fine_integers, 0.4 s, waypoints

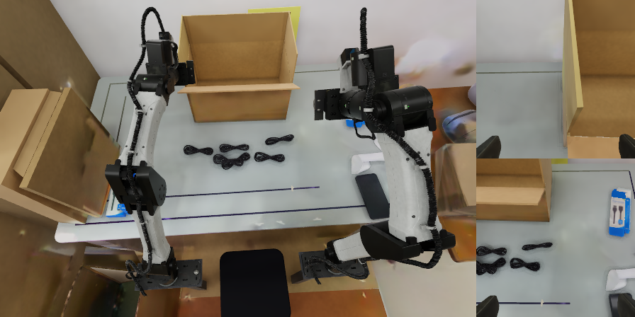R 332 -230 392, 69 0 -73, 1 -100 0, 93. L 582 206 305, 84 1 -54, 0 -100 -2, 93. Camera -86 26 895, 48 -1 -88, -6 -100 -2
33191,-22954,39230,-29198,-102,-11574,9265,58180,20611,30489,-27492,189,-14939,9333

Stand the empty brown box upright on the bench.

33191,-22954,39230,-29198,-102,-11573,9395,54000,20828,34484,-27006,72,-16032,9365
